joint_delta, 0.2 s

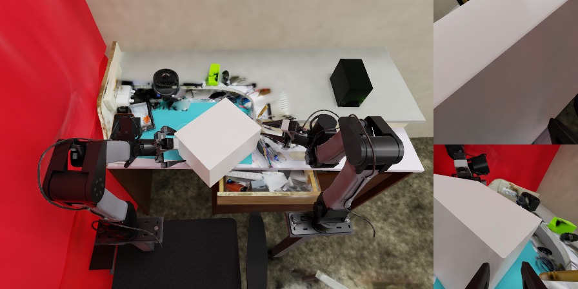R joints 0 99 19 78 -74 -25, 285 -145 137, 29 96 0, 89 -27 38, 33. L joints -5 86 28 5 64 75, 258 143 77, 19 -91 -36, -92 -3 -38, 91. Camera -191 45 861, 50 -3 -86, -4 -100 1

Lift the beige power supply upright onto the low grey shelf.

R503507477506514488499 L499491503500490489501
